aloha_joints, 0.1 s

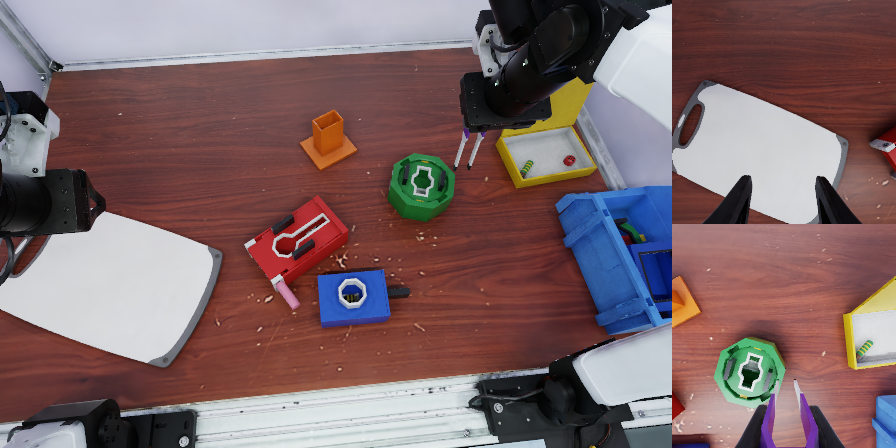R joints 13 92 86 -61 7 12, 370 -232 188, 39 -3 -92, 0 -100 3, 27. L joints 1 65 64 -61 2 1, 273 307 197, 47 -1 -88, 0 -100 1, 47. Camera 10 11 617, 44 -5 -90, -9 -100 0
[0.022, 1.134, 1.121, -1.064, 0.026, 0.012, 0.49, 0.226, 1.609, 1.500, -1.072, 0.126, 0.211, 0.28]

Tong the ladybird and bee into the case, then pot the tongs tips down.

[0.022, 1.134, 1.121, -1.064, 0.026, 0.012, 0.50, 0.377, 1.532, 1.477, -1.104, -0.009, -0.050, 0.26]
